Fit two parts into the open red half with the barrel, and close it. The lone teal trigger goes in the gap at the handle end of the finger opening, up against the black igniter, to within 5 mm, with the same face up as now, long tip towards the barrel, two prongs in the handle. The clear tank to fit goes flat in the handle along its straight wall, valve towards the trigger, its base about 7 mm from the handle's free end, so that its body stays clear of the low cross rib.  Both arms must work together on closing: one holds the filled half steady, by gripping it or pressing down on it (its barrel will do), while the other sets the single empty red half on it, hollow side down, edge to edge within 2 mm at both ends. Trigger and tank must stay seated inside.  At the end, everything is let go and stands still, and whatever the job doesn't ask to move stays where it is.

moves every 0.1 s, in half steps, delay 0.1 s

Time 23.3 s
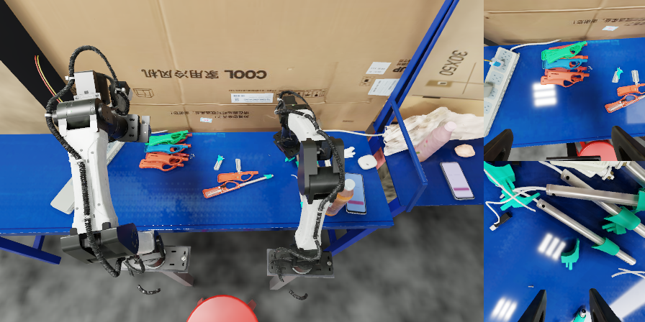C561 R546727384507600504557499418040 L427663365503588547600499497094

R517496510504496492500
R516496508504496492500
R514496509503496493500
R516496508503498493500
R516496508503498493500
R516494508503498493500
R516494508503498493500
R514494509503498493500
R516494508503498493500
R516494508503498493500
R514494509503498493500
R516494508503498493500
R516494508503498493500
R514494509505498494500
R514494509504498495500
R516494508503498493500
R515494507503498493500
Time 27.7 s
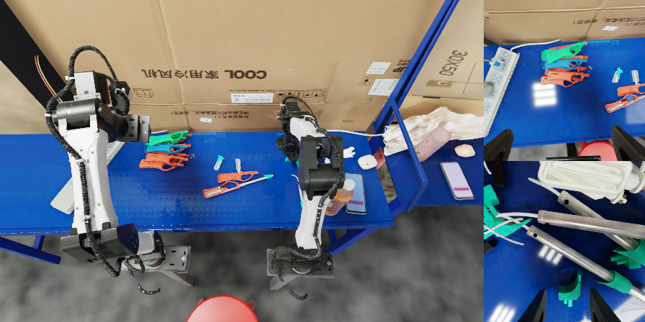C561 R550735387510599507558500418040 L427663365503588547600499497094

R501510494
R501510494
R501510494
R500510493
R501510494
R501510494
R501510494
R500510493
R500510493
R501508494
R499506496
R499506496
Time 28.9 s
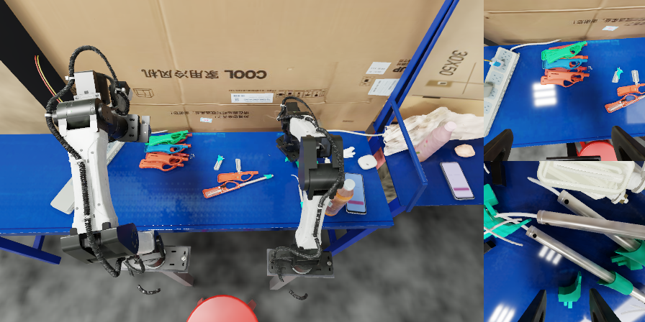C561 R550736386510599507558499418040 L427663365503588547600499497094

R499506496
R499506496
R499506496
R499506496
R500506497
R500504497
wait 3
R500500500500502500495
R500500500500502500495
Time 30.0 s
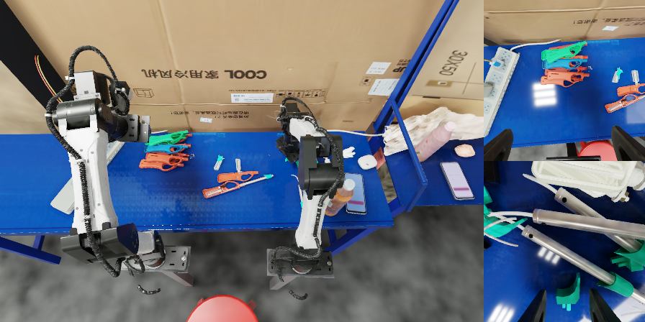C561 R550736386510599506558499418039 L427663365503588547600499497094

R500500500500502500492
R500500500500502500492
R500500500500502500492
R500500500500502500492
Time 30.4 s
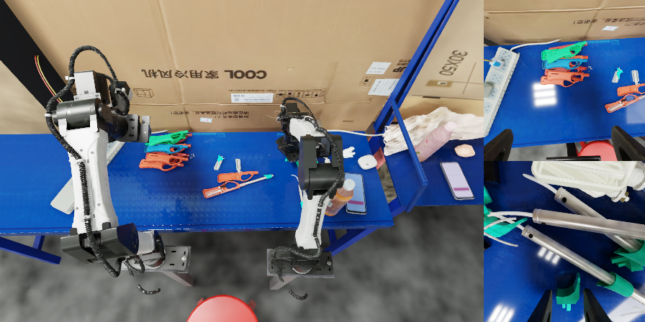C561 R550736386510599506558499418028 L427663365503588547600499497094

R500500500500502500492
R500500500500500500492
R500500500500500500492
R500500500500500500492
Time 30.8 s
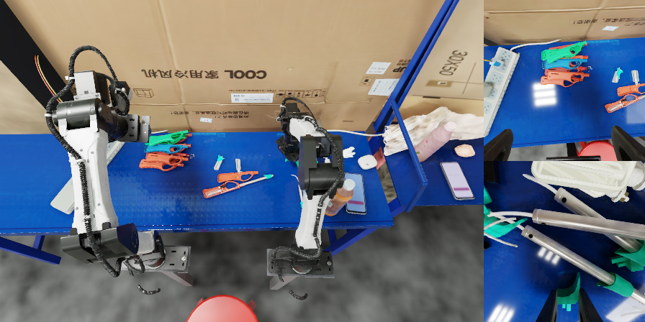C561 R550736386511599506558499418019 L427663365503588547600499497094

R500500500500500500495
R500500500500500500495
R500498500500500500506
hold
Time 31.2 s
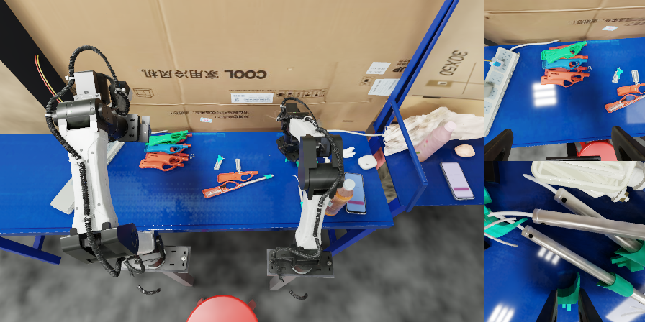C561 R550736386511599506558499418019 L427663365503588547600499497094

R499486498
R499474498
R491442494
R483408490
R443386472503506500500
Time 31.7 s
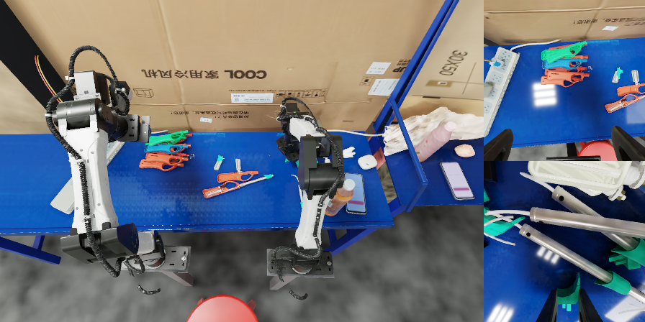C561 R550735385511599504557497418019 L427663365503588547600499497094

R408374451506512501500
R368390427504516502500
R356412417504522502500
R360440412501528502500
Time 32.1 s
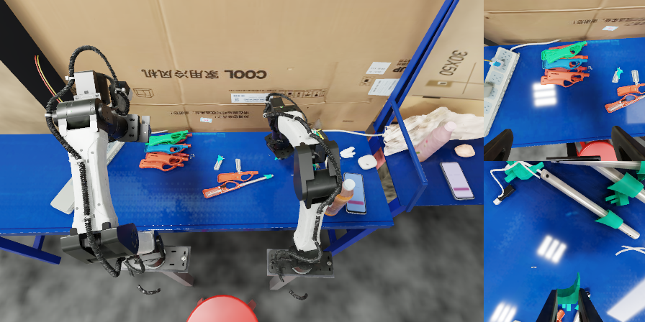C561 R536723380511599505556498417019 L427663365503588547600499497094

R366456410501532502500
R369466407501534502500
R370472409501536502500
R379486415501536502500
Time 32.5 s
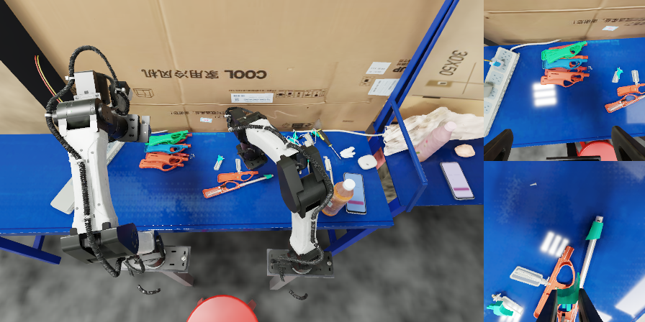C561 R512721367511599504548498412019 L427663365503588547600499497094

R389500425501534502500
R423526445498528501500
R453550462497522500500
R476544480498516501500
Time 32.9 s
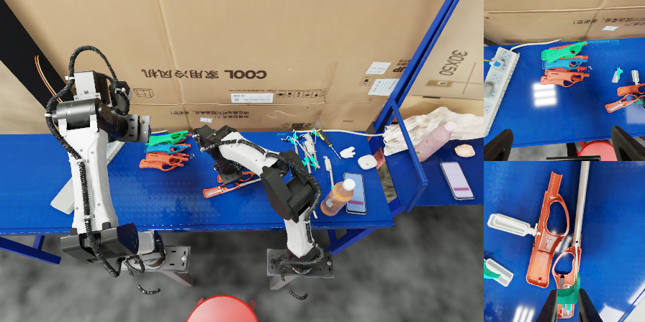C561 R495724356512599504539499408019 L427663365503588547600499497094

R487538489500510503500
R490518493500506503500
R490506493
R491500491
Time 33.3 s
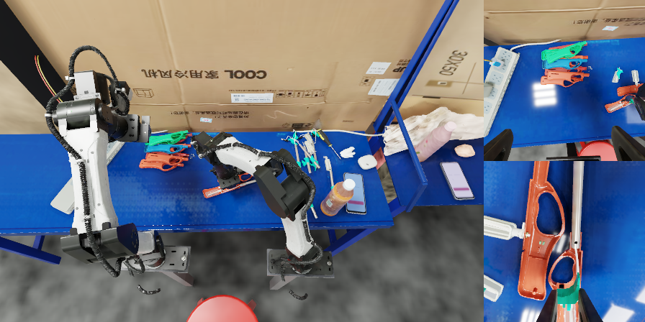C561 R494729356513599504533499406019 L427663365503588547600499497094

R495500489
R495500489
R495500489
R495500489
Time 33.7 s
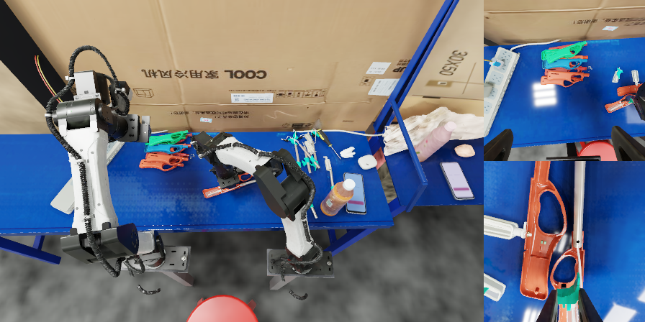C561 R494729356512599504532500405019 L427663365503588547600499497094

R495500489
R495500489
R495500489
R497498490
R500498493
R501498494
